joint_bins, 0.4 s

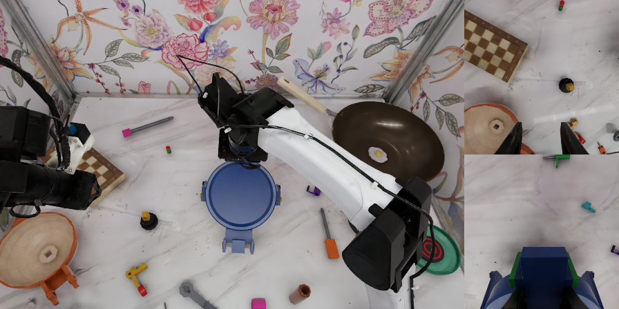R joints 41 122 121 -71 17 42, 390 -26 167, 41 -4 -91, -6 -100 2, 30. L joints -1 70 70 -66 4 8, 269 291 204, 41 -7 -91, -17 -99 0, 41. Camera 8 8 696, 58 -1 -81, 0 -100 1

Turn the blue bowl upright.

127 128 129 128 126 127 0 128 128 128 128 128 128 108
